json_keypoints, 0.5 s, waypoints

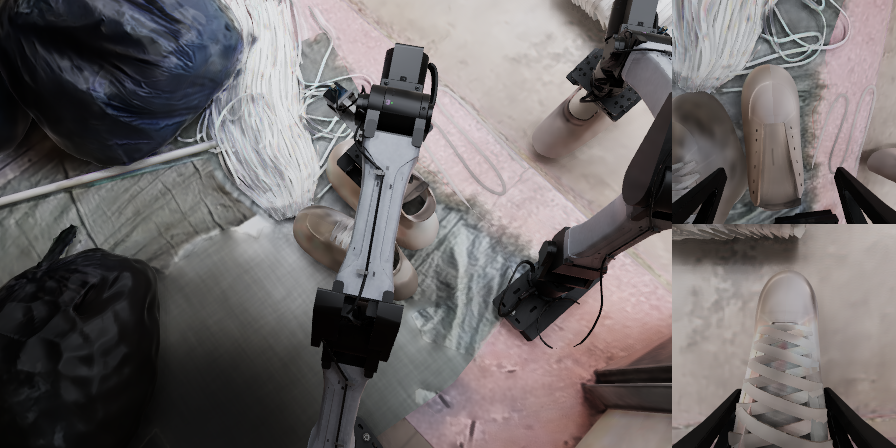R 195 -552 90, 3 -42 -91, -100 -2 -3, 72. L 329 -127 170, 21 -16 -97, 9 -98 18, 95. Camera 88 157 933, 24 -19 -95, -62 -78 0
{"right": {"points": [190.4, -501.7, 198.6, 240.3, -551.0, 91.0, 148.9, -553.1, 88.4]}, "left": {"points": [304.0, -108.2, 285.7, 334.4, -183.1, 180.2, 323.6, -70.9, 159.6]}}

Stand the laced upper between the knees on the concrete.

{"right": {"points": [191.4, -503.0, 176.4, 241.3, -552.9, 70.2, 155.2, -556.5, 66.5]}}
